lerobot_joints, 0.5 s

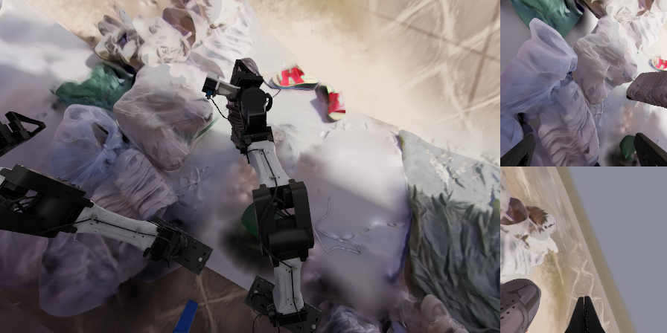R joints 39 128 89 42 -3 -69, 506 234 483, 75 66 7, 20 -32 93, 2. L joints 95 116 127 -92 36 40, 69 584 492, 57 16 -81, 68 -65 35, 95. Camera 88 -26 1034, 29 15 -94, 47 -88 0
{"right_j1.pos": 38.6, "right_j2.pos": 127.6, "right_j3.pos": 89.1, "right_j4.pos": 42.2, "right_j5.pos": -2.5, "right_j6.pos": -68.7, "right_grip.pos": 3, "left_j1.pos": 94.5, "left_j2.pos": 116.4, "left_j3.pos": 126.5, "left_j4.pos": -92.0, "left_j5.pos": 35.7, "left_j6.pos": 39.7, "left_grip.pos": 100}

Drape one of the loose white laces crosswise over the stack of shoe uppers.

{"right_j1.pos": 51.1, "right_j2.pos": 145.2, "right_j3.pos": 114.5, "right_j4.pos": 34.0, "right_j5.pos": 13.6, "right_j6.pos": -69.9, "right_grip.pos": 0, "left_j1.pos": 94.5, "left_j2.pos": 116.4, "left_j3.pos": 126.5, "left_j4.pos": -92.0, "left_j5.pos": 35.7, "left_j6.pos": 39.7, "left_grip.pos": 100}
